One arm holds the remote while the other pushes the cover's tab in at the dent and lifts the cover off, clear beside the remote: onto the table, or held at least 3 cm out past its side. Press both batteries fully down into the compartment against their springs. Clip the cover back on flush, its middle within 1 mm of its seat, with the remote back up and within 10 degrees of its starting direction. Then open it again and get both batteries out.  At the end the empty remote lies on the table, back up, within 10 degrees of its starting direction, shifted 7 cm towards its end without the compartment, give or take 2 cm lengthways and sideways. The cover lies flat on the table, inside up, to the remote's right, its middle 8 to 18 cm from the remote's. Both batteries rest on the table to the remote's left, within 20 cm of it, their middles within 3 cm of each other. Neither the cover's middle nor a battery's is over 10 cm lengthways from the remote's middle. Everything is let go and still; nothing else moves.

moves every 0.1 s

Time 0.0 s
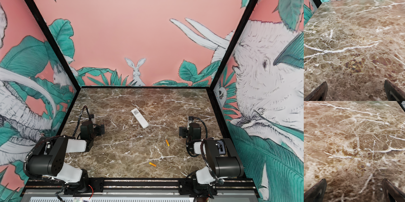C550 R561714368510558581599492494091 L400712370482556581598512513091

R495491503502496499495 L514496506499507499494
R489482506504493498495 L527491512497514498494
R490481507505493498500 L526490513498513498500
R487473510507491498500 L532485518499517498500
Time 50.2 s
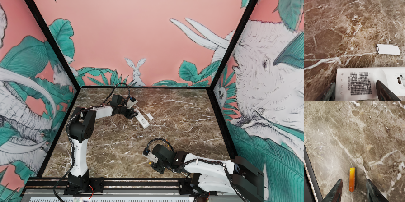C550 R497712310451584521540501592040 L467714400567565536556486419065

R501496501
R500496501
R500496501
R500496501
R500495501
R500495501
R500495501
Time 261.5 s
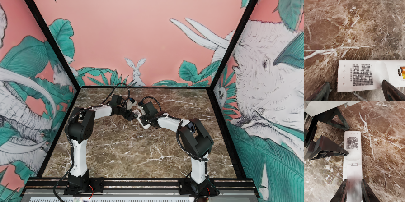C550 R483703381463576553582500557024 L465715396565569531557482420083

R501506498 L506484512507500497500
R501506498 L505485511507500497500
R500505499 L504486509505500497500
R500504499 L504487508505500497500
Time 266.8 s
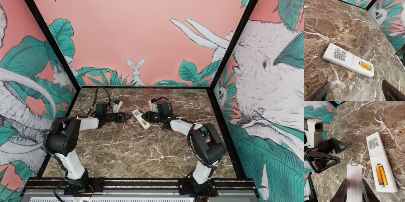C550 R483691375424551540564569534024 L456700381582541539557437447083

R492496492490500523500 L499469487494491476500
R492504492488500522500 L501467486494491475500
R493503492488500522500 L504464485494491475500
R494496491490500523500 L506462484494491475500
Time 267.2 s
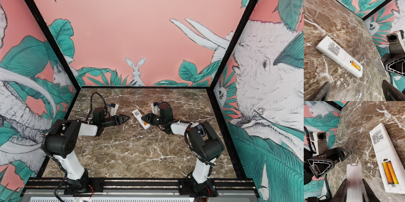C550 R483695373417541537551584521024 L456698376585530544548421462084

R495487492492500524500 L508461483494491475500
R494482493494500524500 L509461483494491476500
R495482493494500524500 L508462484494490476500
R496483492494501524500 L506463485494488476500
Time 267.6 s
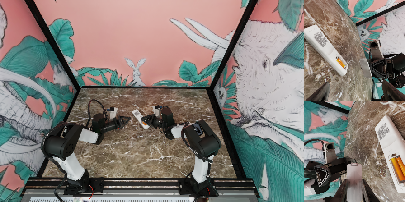C550 R482695372411527537533594510024 L459694369586518548533408476084

R496484492494501524500 L505463485494487475500
R497482493494501524500 L504463485494487475500
R497481493494501524500 L504468488492487476500
R497480492495501524500 L504474491491487477500
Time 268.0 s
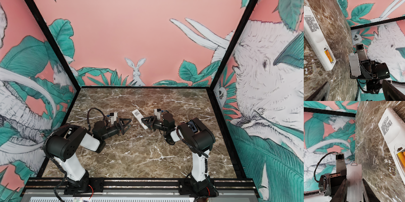C550 R482695371409513540513599499024 L463691363583509554516402492084

R498481493498500518500 L506478501494489482500
R498482494501499512500 L507483508497490487500
R498482495503499507500 L506488513498492491500
R498486495504499504500 L506488514500493493500
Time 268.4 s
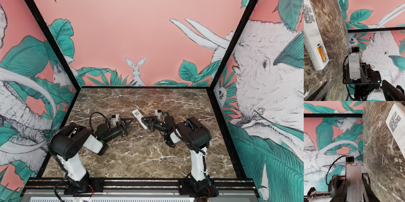C550 R482693371409503541502600496024 L466690363581506559507400500084

R498491495503499502500 L505487513502495494500
R498493495503499501500 L504488510502496495500
R499494495502499501500 L504489508502496495500
R499495495502499501500 L501491504502497496500
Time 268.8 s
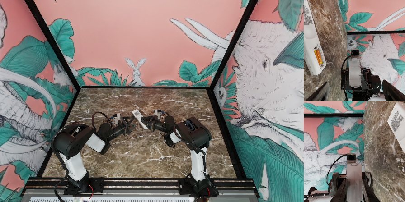C550 R481692370409503541501600496024 L469691365579505561505400502084

R498494495503498501500 L499494501501497497500
R498495495503498501500 L496493501502497498500
R498495495503499501500 L496492500502498498500
R499495495 L497492500502498498500
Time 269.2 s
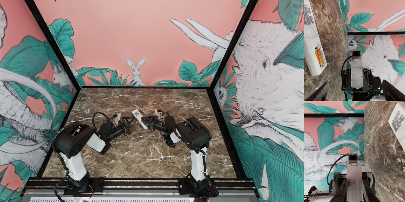C550 R481692370409502541500600497024 L469691366579505561505400503084

R499496495 L497492500502498498500
R499497495 L497492500502498498500
R498496495 L497492500502498498500
R498497495 L497492500502499498500
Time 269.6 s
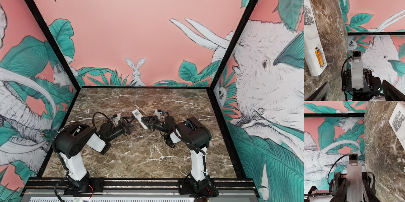C550 R481691370409502541500600497024 L468691366579505562505400503084

R498497495 L497492499502499498500
R498497495 L498492499502499498500
R498497495 L498492499502499498500
R499497495 L498492499503499498500
R499497495 L498492499503499498500
R499497496 L498492499503499498500
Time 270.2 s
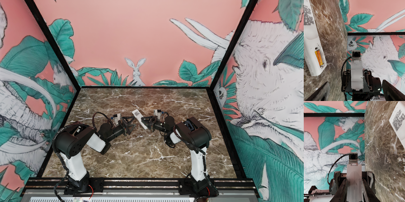C550 R481691370409501540500600497024 L468691366578505562504400503084

R499497497 L498492499502499498500
R499497497 L498493499502499498500
R499497497 L498494499
R499497497 L498494499
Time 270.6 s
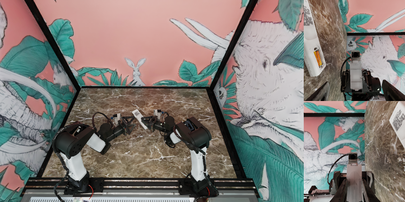C550 R481691370409501540500600497024 L468690366578505562504400502084

R499497497 L498494499
R499497497 L498495499
R499498498 L498495499
R500498499 L498495499
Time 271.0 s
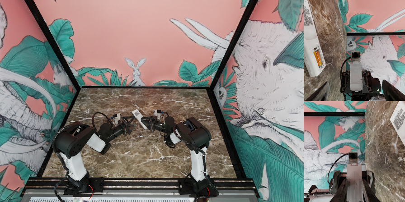C550 R481691369408501540500600497024 L468690366578504562504400502084

R500497499 L498495499
R500498499 L498495499
R500498499 L498495499
R500498499 L499495500
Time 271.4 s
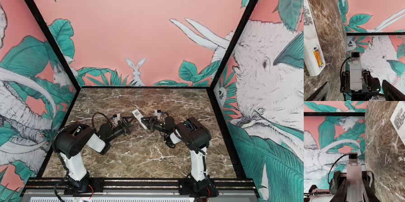C550 R481691369408501540500600497024 L468690366578504562503400502084

R500498500 L499495500
R500498500 L499496500
R500498500 L499496500
R500498500 L499496500
R500498500 L499496500
R500498500 L499496500
R500498500 L499496500
R500498500 L500496500
R500498500 L500496500
R500498500 L500497500
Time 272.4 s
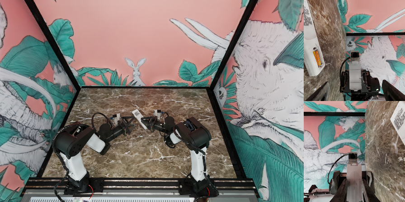C550 R481691369408501540500600498024 L468690366578504562503400502084

R500498500 L500497500
R500498500 L500497500
R500498500 L500497500
R500498500 L500497500
R500498500 L507496509502500499495
R500498500 L512495516503500499495
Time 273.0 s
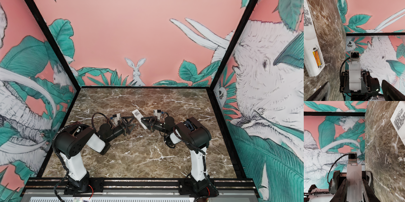C550 R481691369408501540500600498024 L468689366578502563502400501081

L513495517503500499492
L515502517501500500492
L514509514499500502492
L513510512499500502492
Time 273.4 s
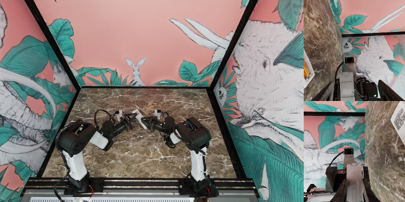C550 R481691369408501540500600498024 L472686371578498562500400497070

L512511511498500502492
L510513509497500503492
L510513510497500503492
L510513509497500503492
